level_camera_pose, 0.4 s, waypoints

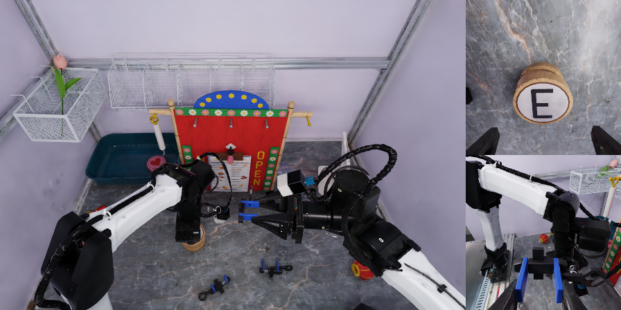R 60 465 255, -98 14 13, 14 10 98, 38. L -113 707 333, 0 100 0, 7 0 -100, 89. Camera 817, 1 75 67, 100 -2 0
R515616314402514513514510598038 L472677333500600500507500400089

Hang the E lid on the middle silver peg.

R515616314402514513514510598024 L472684335501600503507503400090
